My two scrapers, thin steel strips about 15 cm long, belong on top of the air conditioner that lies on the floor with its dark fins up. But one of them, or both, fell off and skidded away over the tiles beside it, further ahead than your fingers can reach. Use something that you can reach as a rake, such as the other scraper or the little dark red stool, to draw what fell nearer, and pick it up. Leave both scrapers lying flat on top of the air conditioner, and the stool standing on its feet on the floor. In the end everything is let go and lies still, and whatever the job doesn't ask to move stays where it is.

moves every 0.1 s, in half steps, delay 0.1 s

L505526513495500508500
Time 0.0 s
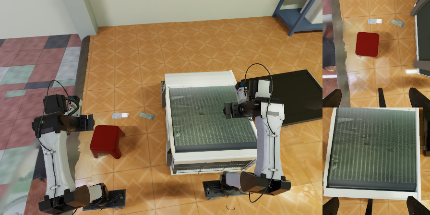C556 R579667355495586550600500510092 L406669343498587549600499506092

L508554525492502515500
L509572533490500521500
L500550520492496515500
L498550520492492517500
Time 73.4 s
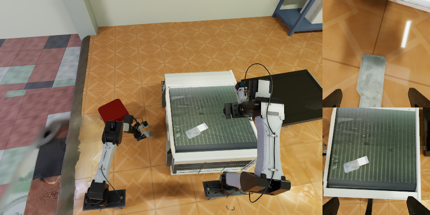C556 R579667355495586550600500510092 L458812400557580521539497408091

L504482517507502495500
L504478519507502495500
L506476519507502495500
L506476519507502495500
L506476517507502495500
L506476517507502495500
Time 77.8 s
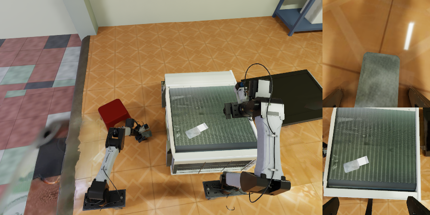C556 R579667355495586550600500510092 L459826403559577525539500408091

L498514484492498501500
L497512486492498501500
L497512486494498501500
L497512486494498501500
L497514486494498501494
L496514483492498501494
L498514484492498501488
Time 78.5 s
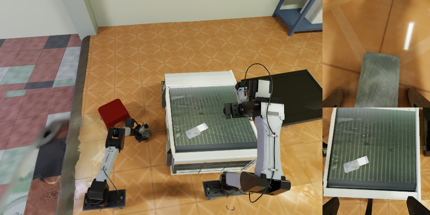C556 R579667355495586550600500510092 L459826403559577525539500408087

L497512486494498501488
L497512486494498501488
L498514484494498499488
L500514484492498499488
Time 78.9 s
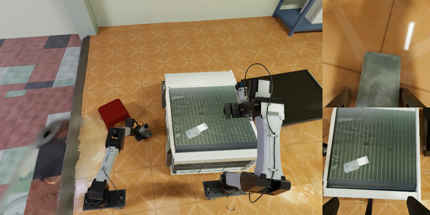C556 R579667355495586550600500510092 L458826404558577525539500408069

L500514482492498499488
L500512482494500499488
L500512482494500501488
L500514480492500501488
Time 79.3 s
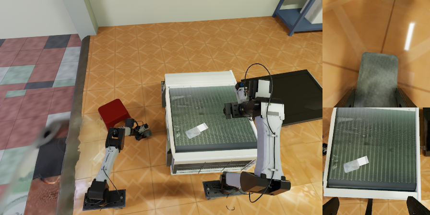C556 R579667355495586550600500510092 L458826404558577525540500408056

L500514480492500501494
L500512482494500501494
L500484482494500501494
L500454482494500501504
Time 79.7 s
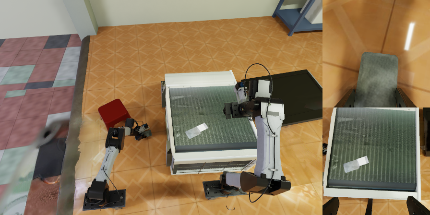C556 R579667355495586550600500510092 L458826404558577525540500408056

L502424484492500501500
L504396504
L511366527504500496500
L521340550511502493500
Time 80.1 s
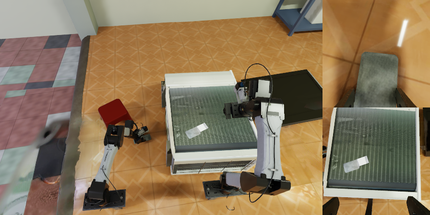C556 R579667355495586550600500510092 L457824394557581517541490409056

L522360559515502491500
L531356553515502489500
L537356534507502487500
L542342526504502482500
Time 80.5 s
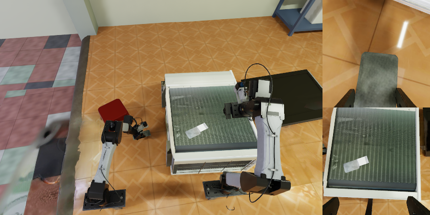C556 R579667355495586550600500510092 L457811397557581517542490410056

L541360536510504483500
L544350537512504483500
L546346525508504481500
L549332517504502478500
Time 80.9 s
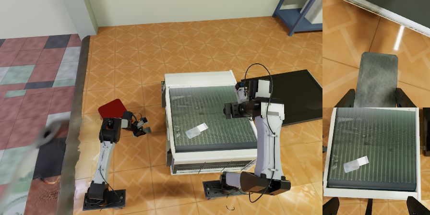C556 R579667355495586550600500510092 L459798397560579516543486411056

L544356527510502481500
L536392526514504485500
L527430515511504489500
L524452504509506491500
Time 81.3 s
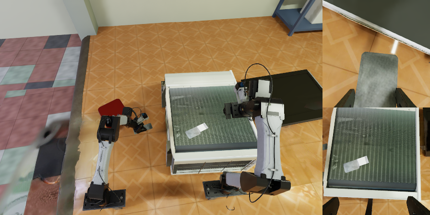C556 R579667355495586550600500510092 L462787398563576516543483412056

L523454508511506491500
L523454510511506491500
L521456508511506491500
L523454510509506491500
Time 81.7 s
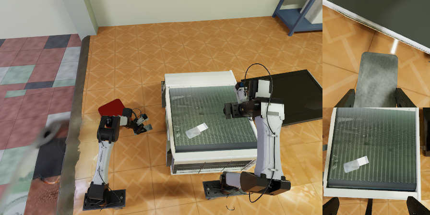C556 R579667355495586550600500510092 L462788397563576516543483412056

L523452510509506491500
L523452512509506491500
L523452512509506491500
L523452512509506491500
L523452512509506491500
L521452512509506493500
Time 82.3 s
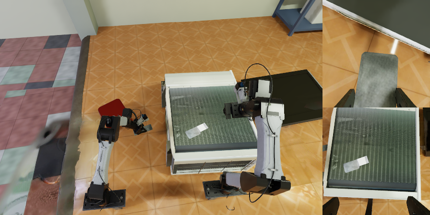C556 R579667355495586550600500510092 L462788397563576516543482412056

L519454512509504493500
L515456514509504495500
L511458515508502497500
L510458517510502497500
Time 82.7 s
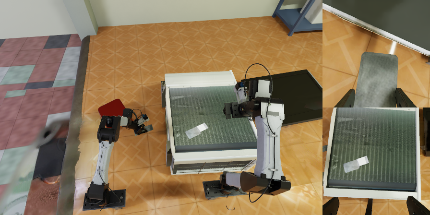C556 R579667355495586550600500510092 L464788396565574515542481411056

L508458517510502497500
L508458517508502497500
L508458519508502497500
L510458519510502497500
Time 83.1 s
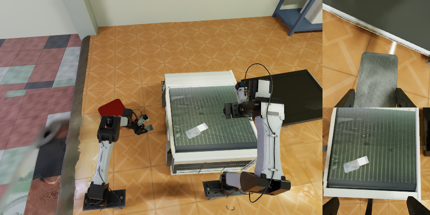C556 R579667355495586550600500510092 L464788396565574515542482411056

L508458519510502497500
L508458519508502497500
L508458519508502497500
L500500500500500500500
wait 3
L514452499498500496500
L530406501499498492500
L538360504499496486500
L546320521506496481500
L534354524508496483500
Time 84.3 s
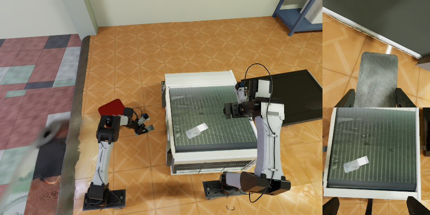C556 R579667355495586550600500510092 L467779394567573513542477413056

L529364515506496482500
L530370499498496484500
L547356493497496486500
L562334500503496488500
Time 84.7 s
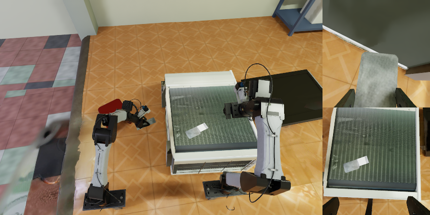C556 R579667355495586550600500510092 L471760396571569515543474414056

L587338499509496495500
L599354496508494501500
L597388500509492507500
L588408509511490511500
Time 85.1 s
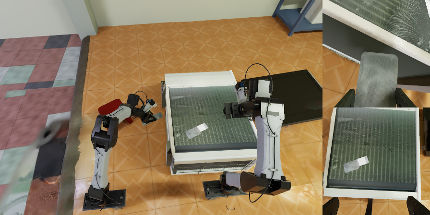C556 R579667355495586550600500510092 L485740393573567515542473414056

L575418518513486511500
L550428523515486510500
L552432521517486510500
L562434518517488510500
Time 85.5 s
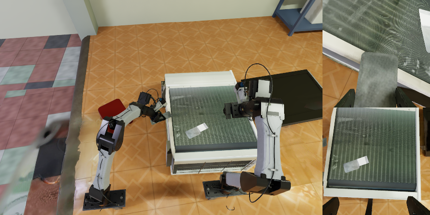C556 R579667355495586550600500510092 L498736391568571516546476414056

L579430518519488510500
L565438517517490508500
L563458512515488510500
L563476510513486511500
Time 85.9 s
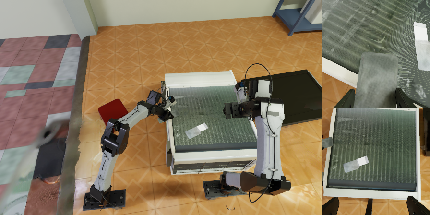C556 R579667355495586550600500510092 L510729390565573522548483414056

L571482515515484512500
L559494512511486509500
L560500506511486509500
L561498508511484509500
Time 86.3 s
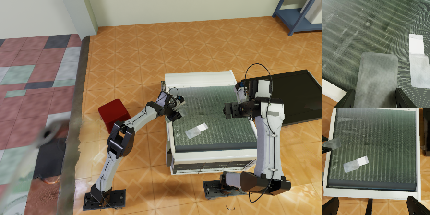C556 R579667355495586550600500510092 L522726389561574527551490414056

L569490511515482508500
L553488511514486505500
L553504513512486503500
L554518522512484503500
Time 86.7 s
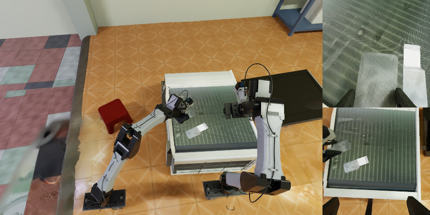C556 R579667355495586550600500510092 L533726387558574532554495416056

L545546533510486503500
L535558536508488503500
L523552532508492503500
L515538532508492501500
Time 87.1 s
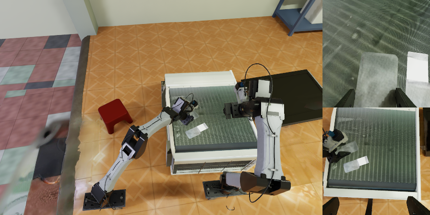C556 R579667355495586550600500510092 L540736389556575535557496418056

L511520527510494499500
L511512525510494497500
L510508521508496499500
L504512517506496501500
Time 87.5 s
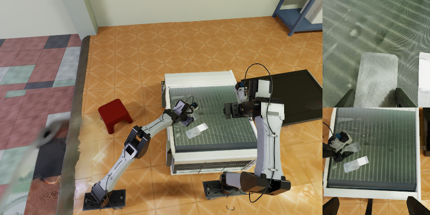C556 R579667355495586550600500510092 L541742391556574537557497418056

L505514515506496501500
L505512515506496501500
L503514512506496501500
L501520512506496501500
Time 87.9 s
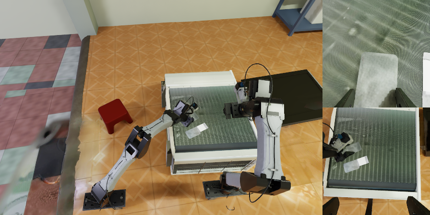C556 R579667355495586550600500510092 L542743392556574537557497418056

L499524510506496503500
L495528506502496504500
L494530503499496506500
L494528503499496506500
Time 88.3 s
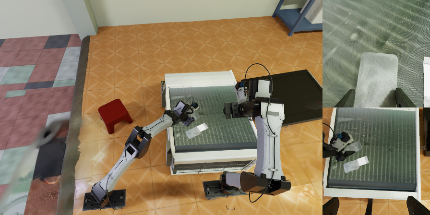C556 R579667355495586550600500510092 L543743393558572539557498418056

L494526503501496506500
L494526503501496506500
L494526503501496506500
L494528503499496506500
L494528503501496506500
L494526503501496506500
L494526503499496506500
L494526501499496506500
L494526501499496506500
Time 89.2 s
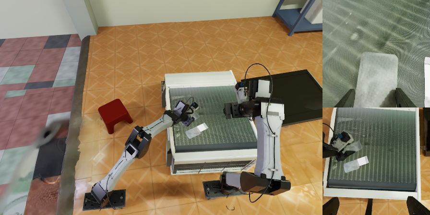C556 R579667355495586550600500510092 L543743393557572539558498418056

L494526501499496506500
L494526501499496506527
L494526501499498506527
L494524501499498506515
L496514502
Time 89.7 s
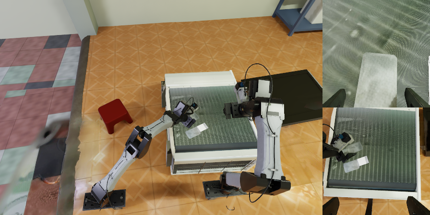C556 R579667355495586550600500510092 L542745393556573539558499419081

L498510502
L498510502
L488476495
L481444488
L472414481
L470384481
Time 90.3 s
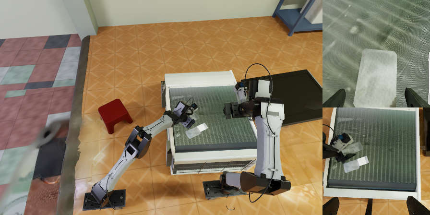C556 R579667355495586550600500510092 L541745391554575538559498419082

L466362480509498495500
L462350476513498491500
L450356463511498491506
L442368454511500493506
